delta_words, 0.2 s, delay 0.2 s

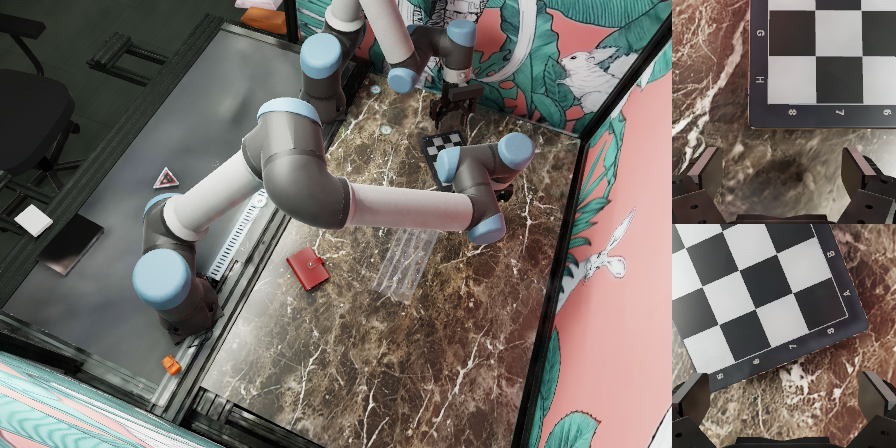R 379 1065 631, -2 99 16, 99 4 -14, 85. L 354 1097 913, 7 95 -30, -97 0 -24, 70. Camera 1135, 0 89 46, 100 0 0

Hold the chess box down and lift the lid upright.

R left 2 down 22 away 6 tipright 2 L right 2 down 3 near 1 tipaway 0 close 16
